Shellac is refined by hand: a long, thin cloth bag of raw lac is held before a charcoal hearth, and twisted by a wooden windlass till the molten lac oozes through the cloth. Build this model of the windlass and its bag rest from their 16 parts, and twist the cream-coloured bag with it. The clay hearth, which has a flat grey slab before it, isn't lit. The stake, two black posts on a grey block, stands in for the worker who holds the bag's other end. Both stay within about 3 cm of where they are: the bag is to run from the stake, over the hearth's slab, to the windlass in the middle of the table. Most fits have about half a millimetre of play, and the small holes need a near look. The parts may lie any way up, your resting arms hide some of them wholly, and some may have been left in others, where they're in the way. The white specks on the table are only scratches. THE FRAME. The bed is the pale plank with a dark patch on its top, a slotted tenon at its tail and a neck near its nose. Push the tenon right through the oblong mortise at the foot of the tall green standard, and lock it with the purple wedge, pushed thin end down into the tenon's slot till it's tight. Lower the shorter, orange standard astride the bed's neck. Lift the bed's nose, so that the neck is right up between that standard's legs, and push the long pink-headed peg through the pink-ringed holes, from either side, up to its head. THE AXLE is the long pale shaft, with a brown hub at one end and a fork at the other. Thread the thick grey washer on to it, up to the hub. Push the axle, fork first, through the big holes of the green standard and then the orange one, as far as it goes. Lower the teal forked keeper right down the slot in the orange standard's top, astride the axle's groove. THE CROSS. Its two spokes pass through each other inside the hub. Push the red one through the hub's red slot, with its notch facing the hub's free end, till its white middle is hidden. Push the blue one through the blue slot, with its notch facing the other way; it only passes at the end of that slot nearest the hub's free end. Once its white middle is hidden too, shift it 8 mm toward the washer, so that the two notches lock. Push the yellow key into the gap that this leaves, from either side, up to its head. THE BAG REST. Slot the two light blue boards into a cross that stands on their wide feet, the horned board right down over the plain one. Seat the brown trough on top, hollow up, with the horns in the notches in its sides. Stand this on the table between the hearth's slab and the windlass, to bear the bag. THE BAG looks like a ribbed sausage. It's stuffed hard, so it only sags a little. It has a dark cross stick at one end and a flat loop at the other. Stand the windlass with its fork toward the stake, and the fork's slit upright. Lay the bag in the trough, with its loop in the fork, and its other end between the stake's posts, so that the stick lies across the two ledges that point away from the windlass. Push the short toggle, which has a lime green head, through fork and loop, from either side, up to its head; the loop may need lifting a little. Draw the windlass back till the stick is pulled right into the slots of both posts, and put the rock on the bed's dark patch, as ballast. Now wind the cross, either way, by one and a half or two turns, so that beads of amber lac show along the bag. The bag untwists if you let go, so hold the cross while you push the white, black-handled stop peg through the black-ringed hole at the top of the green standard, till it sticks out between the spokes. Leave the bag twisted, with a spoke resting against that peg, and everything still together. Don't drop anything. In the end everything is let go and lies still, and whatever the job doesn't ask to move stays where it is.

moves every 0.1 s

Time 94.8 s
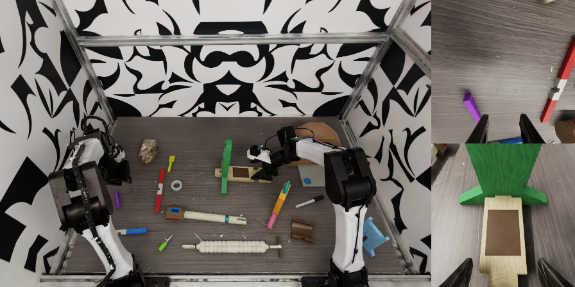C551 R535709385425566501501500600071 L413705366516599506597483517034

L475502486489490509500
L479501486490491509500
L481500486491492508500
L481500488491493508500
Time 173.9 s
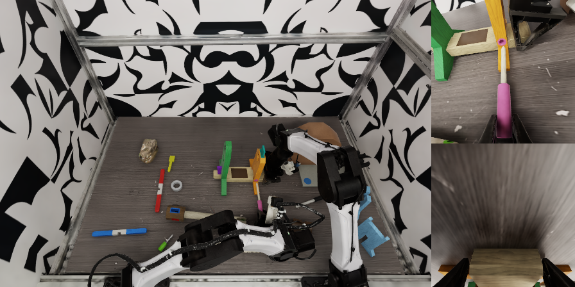C551 R547719382467594499504500400071 L541716344485549586597525503015

R499500500499500500467
R500499500500500500482
R500499500500500500487
R500499500500500500487
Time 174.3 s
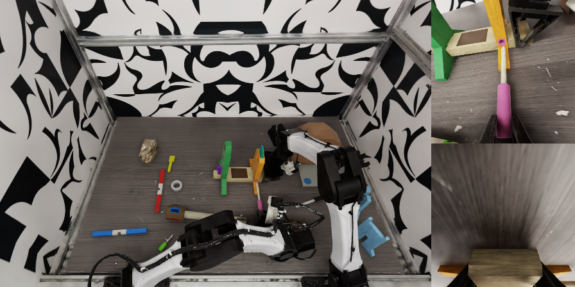C551 R547719382467594499504500400060 L541716344485549586597525503015

R500499500500500500487
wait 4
R499499500
R499497500500500498490
R499495500500500497490
R499493500500500495490
R498492500501500494490
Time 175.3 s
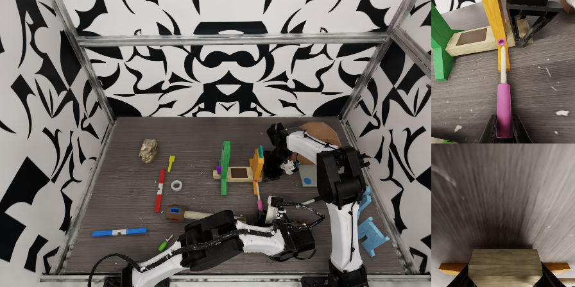C551 R547718382469595499504500400060 L541716344485549586597525503015

R499491500501500493490
R499494500501500495490
R500495500501500496490
R500497500
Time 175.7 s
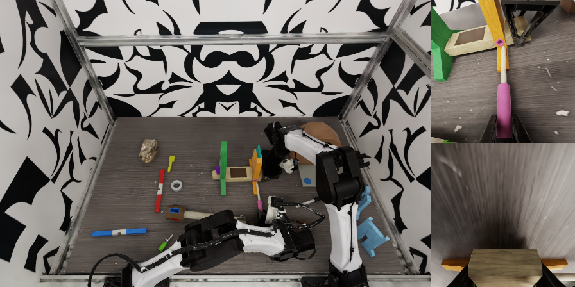C551 R547716382473596499504500400060 L541716344485549586597525503015

R500497500
R500497500
R500498500
R500498500
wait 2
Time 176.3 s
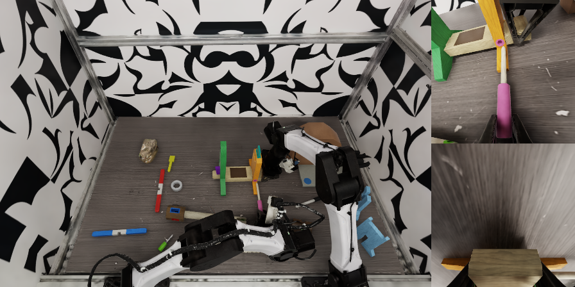C551 R547716382473596499504500400060 L541716344485549586597525503015

hold
hold
hold
hold
hold
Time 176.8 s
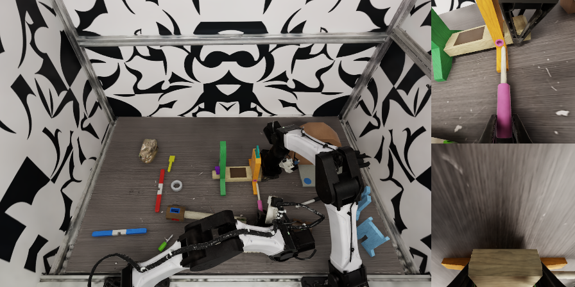C551 R547716381474597499503500400060 L541716344485549586597525503015

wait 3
L499499498
L497498496
L496496493
L495497494
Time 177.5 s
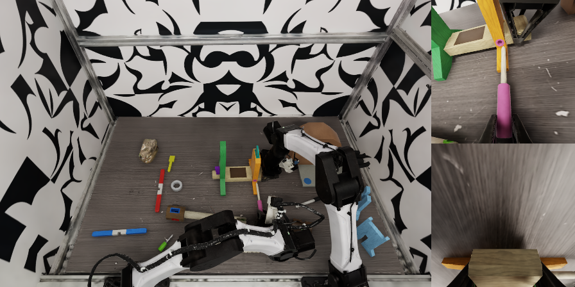C551 R547716381474597499503500400060 L541716344485549586597523504015

L495497495
L495497496
L495498496
L495498496
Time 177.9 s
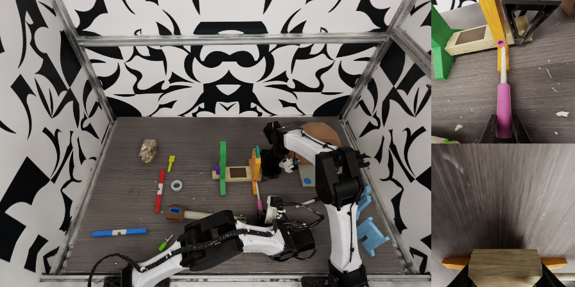C551 R547716381474597499504500400060 L541715343485549586597523504015

L495498496
L497498496
L498499497
hold
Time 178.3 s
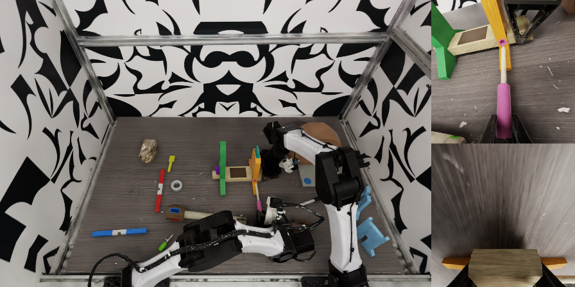C551 R547716381474597499504500400060 L540715342485549586597524504015

hold
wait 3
L499499504
L498499507
L499499508
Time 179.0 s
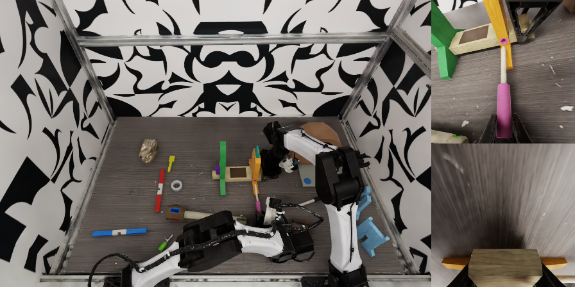C551 R547716381474597500504501400060 L539715342484549586597525503015

L501499506
L502499507
L501499508
L500499508
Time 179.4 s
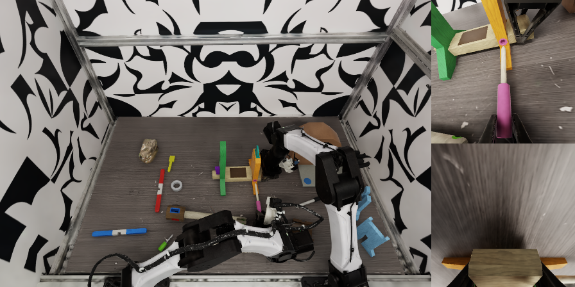C551 R547716381474597500504501400060 L539715343485549586597525503015

L500499508
L501499507
L501499507
L501500507
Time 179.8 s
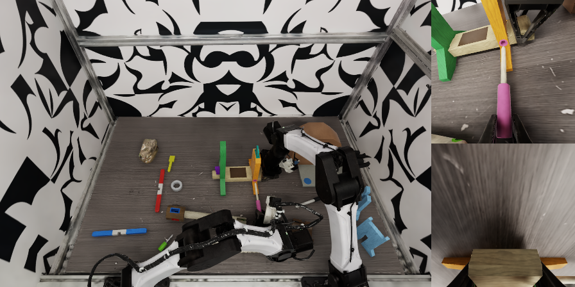C551 R547716381474597500504501400060 L539715343485549586597525503015

L501500508
L501500508
L501500508
L500500508
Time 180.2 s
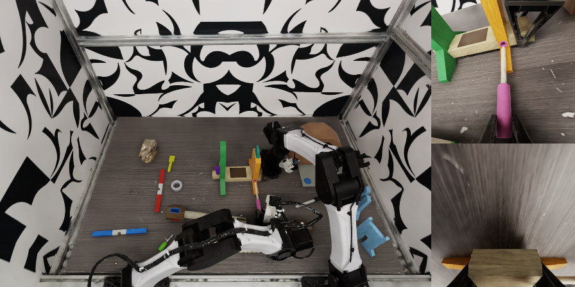C551 R547716381474597500504501400060 L539715344485549586597525503015

L501500508
L500500509
L501499510
L501500511
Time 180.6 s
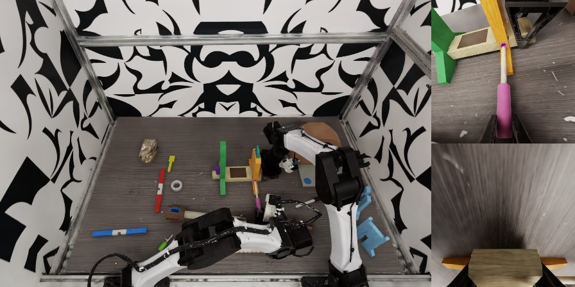C551 R547716381474597500504501400060 L539715345484549586597525503015

L501499512
L501500510
L501500508
L501500506
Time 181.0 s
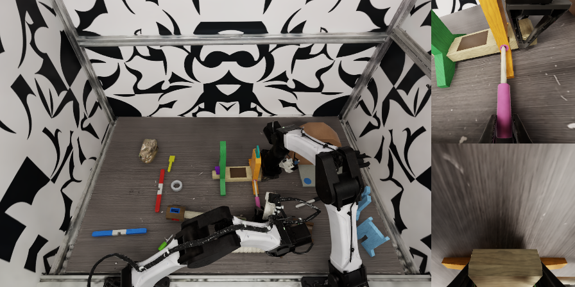C551 R547716381474597500504501400060 L539715347484549586597526503015

L501500505
L501500505
L501500505
L501500505
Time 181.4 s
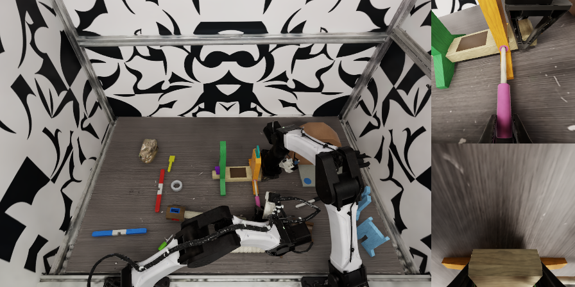C551 R547716381474597500504501400060 L539715347485549586597525503015

L501500503
hold
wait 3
L501500502
L501500504
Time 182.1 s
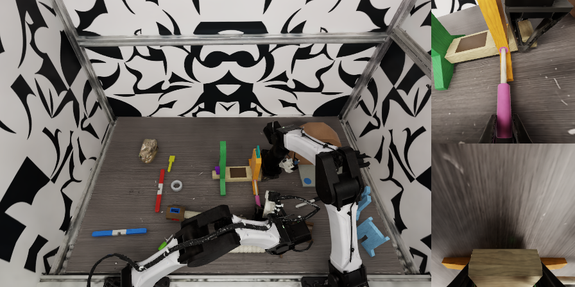C551 R547716381474597500504501400060 L539715348485549586597525503015

L500500513
L500499520501500499490
L500499526
L500499528
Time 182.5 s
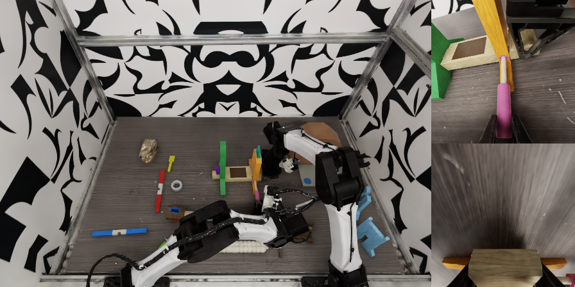C551 R547716382474597500504501400060 L539715354485550586597524503015

L500499519
L500499517502500501490
L500499516
L500499517
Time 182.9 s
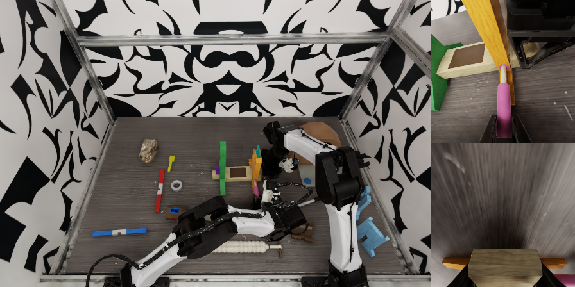C551 R547716382474597500504501400060 L539714358485550585597525502015

L500499517
L500499519503499499490
L500499521503498499490
R500500498 L500498523503498499490
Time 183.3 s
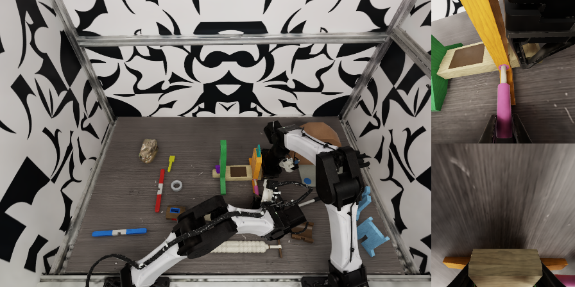C551 R547716382474597501502502400060 L539714359486550585597526501015

R499500497 L499498525503498499490
R499500497 L499498527503497498490
R499500496 L499498528504497498490
R498500495498498500490 L499497527504497497490
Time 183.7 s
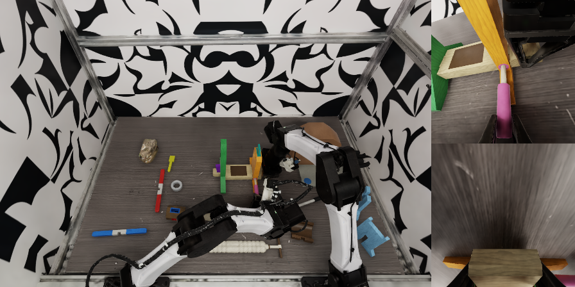C551 R547716383474597502501503400060 L539715359486551585596527500015

R498500494498498500490 L499497526504496497490
R498501494497497500490 L499497525504496497490
R497501493497497500490 L499497525504496497490
R497501493497497500490 L499497525505496496490
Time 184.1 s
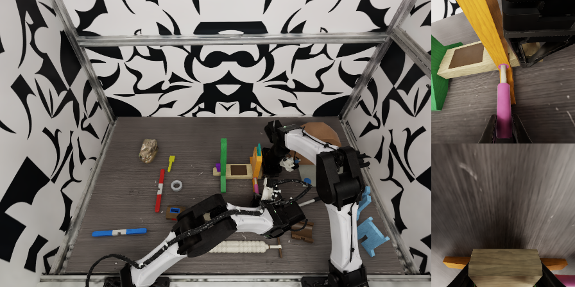C551 R547716384475597503501503400060 L539715360486551585596527499015

R497501492497497501490 L499497524505496497490
R497502492497497501490 L499497523505496497490
R497502492497497501490 L499498523505496497490
R497502492497497501490 L499498523505496496490
R497502492497497501490 L499497523505496496490
R497502492497497501490 L499498523505496496490
R497502491497496501490 L499497523505496496490
R497502491497496501490 L499498523505496496490
R497502491497496501490 L499497523505496496490
R497502491497496501490 L499497523505496497490
R497502491496496501490 L499497522505496497490
R497502491496496501490 L499497522505496496490
R497502491496496501490 L500500500500500500490
R497502491497496501490
R497502491497496501490
R497502492497496501490
R497502492497496501490 L500500498
R497501492497497501490 L502500495
